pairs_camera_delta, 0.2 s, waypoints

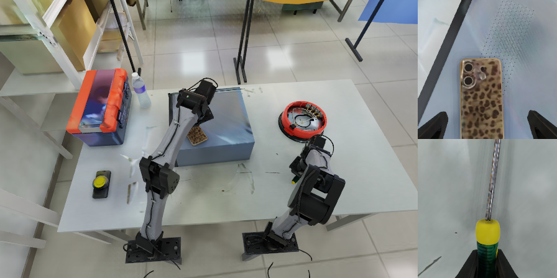R 409 161 976, 16 44 88, 71 57 -41, 20. L -66 -78 906, -16 11 98, 88 -43 19, 92. Camera 956, -1 -54 -84

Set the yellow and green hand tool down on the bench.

R: position x=+4 y=+3 z=+19 rotation rx=+3.0 ry=+0.4 rz=-2.2 grip=-6 | L: position x=-4 y=+10 z=+1 rotation rx=-2.1 ry=-3.1 rz=+0.3
